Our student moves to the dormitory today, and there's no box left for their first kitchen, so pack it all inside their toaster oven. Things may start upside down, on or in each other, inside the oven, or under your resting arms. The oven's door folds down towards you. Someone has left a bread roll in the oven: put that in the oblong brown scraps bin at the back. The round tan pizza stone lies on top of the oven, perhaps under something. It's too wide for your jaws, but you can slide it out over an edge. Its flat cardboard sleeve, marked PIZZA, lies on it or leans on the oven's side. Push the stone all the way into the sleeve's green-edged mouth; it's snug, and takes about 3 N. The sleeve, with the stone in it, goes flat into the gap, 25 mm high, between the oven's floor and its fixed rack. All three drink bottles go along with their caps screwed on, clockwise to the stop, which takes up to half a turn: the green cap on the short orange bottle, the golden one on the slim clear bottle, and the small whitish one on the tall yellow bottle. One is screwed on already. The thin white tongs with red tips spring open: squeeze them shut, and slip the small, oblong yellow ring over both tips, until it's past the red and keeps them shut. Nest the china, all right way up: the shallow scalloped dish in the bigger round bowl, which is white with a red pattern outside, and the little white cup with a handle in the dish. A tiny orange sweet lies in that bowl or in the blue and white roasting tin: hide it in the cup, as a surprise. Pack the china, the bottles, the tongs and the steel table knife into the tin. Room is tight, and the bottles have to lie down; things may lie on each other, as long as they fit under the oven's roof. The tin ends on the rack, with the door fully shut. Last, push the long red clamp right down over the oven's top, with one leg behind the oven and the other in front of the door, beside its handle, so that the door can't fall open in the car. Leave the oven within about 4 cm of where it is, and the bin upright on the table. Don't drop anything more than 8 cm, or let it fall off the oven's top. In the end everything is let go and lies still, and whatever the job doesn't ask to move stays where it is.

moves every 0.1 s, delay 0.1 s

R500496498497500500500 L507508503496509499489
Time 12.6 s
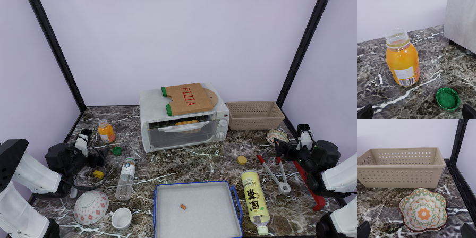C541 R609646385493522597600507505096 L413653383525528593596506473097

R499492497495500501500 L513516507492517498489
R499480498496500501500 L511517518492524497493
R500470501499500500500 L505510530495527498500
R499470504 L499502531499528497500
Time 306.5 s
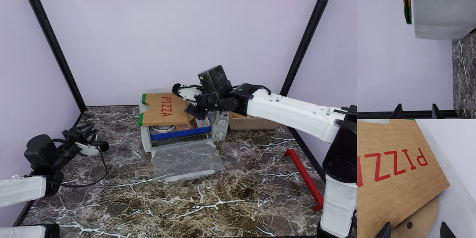C541 R505608392454555570541443571051 L420620379541502591500600497032

R500418482542514498500 L500497500
R498422482540515499500 L500497500
R498426481539516500500 L500498500
R496434480537517501500
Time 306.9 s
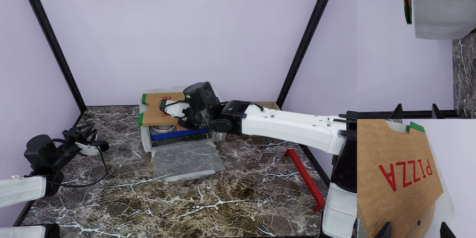C541 R499607382464543583528420554051 L420619379541502591500600498032

R494444480536518501500
R489459481533519501500
R485475482530520500500
R482488482527520500500
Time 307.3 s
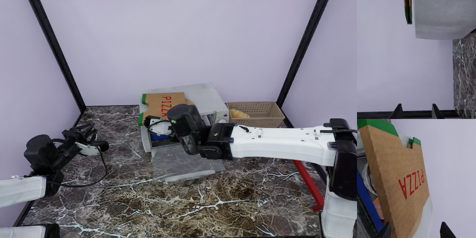C541 R490609373473526593515406531051 L420619379541502591500600498032

R482491480526520501500
R482490481524517500500
R481489482522515499500
R489474496518513503500
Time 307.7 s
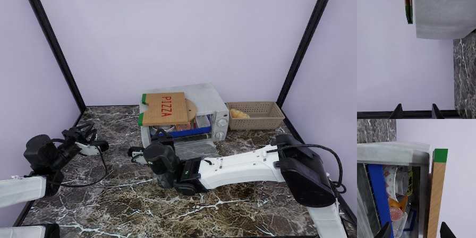C541 R479627365482514597492401513051 L420619379541502591500600498032

R496457510515512509500
R506442515512511517500
R511435514510510521500
R513440511508509522500
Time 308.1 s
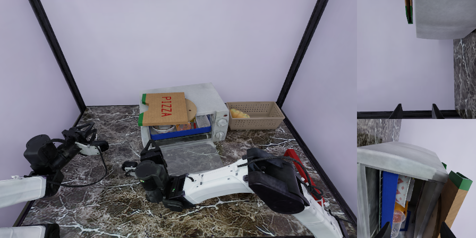C541 R475630364485508599482402505051 L420619379541502591500600498032

R514446510507508521500
R514449510506508522500
R513449510506508522500
R512452509505507521500
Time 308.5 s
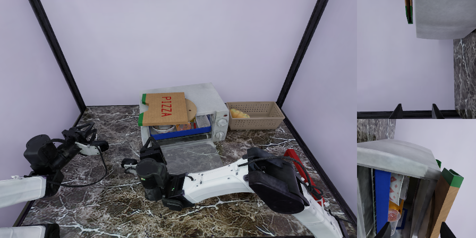C541 R476627365488505599484401503051 L420619379541502591500600498032

R510459506505504518500
R507468501504502515500
R504475498503500512500
R502483497502499508500
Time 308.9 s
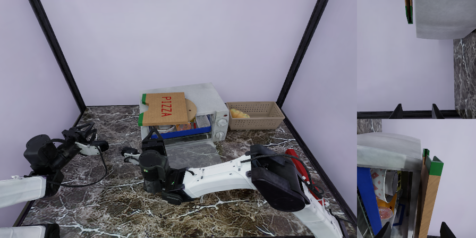C541 R478619368493501600497400501051 L420619379541502591500600498032

R499492498501499504500
R498501499
R498507500
R498507500
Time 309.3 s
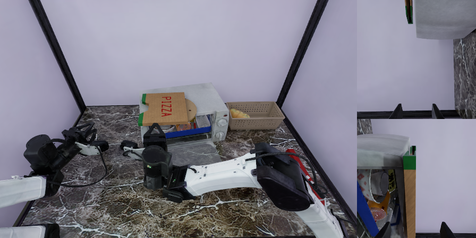C541 R478615367493499600502400499051 L420619379541502591500600498032

R498508500
R498508500
R499508500
R499507500
R499507500
R499507500
R499507500
R496510508499503497500
R493513515498506495500
R489510523499508496500
R489504528499508498500
R495499523500507499500
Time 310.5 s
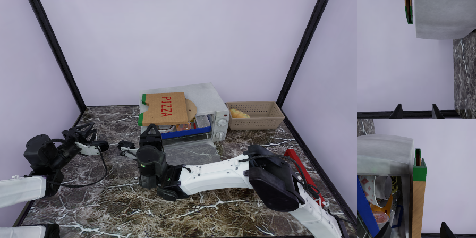C541 R475618372497500600500400500052 L420619379541502591500600498032

R499496521500505499500
R500496518500503499500
R499497518
R499499513
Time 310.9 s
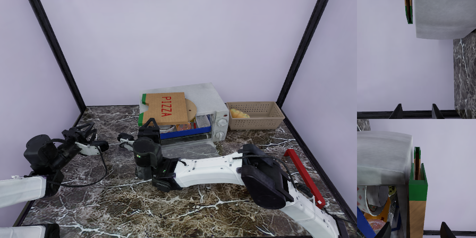C541 R475617378501500600501400500052 L420619379541502591500600498032

R499500513500501499500
R498500511
R497499511
R497499510
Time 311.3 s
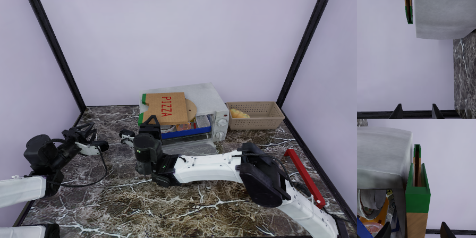C541 R475617381503500600500400500052 L420619379541502591500600498032

R497498511
R497498511500500500500
R497498510
R497499508
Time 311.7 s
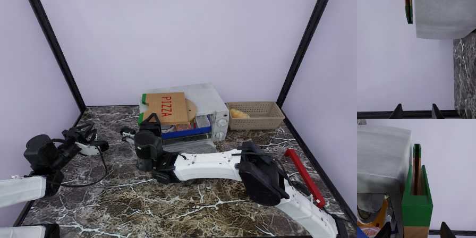C541 R476617383504500600500400500052 L420619379541502591500600498032

R497500505
R496499503
R496499502
R496499502501499501460
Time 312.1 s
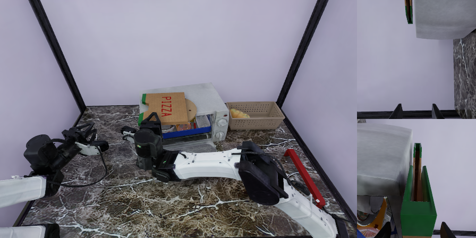C541 R476617384504500600499400500052 L420619379541502591500600498032

R497499502501499501460
R498500502500499501463
R499499501500500501484
R499499501500500501485
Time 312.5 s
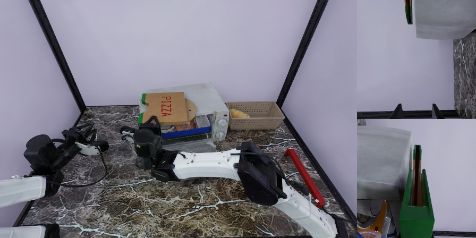C541 R475617384503500600500400500016 L420619379541502591500600498032

R500499501500500501485
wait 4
R501491500500500499490
R501482500499500497490
R501467499500499499490
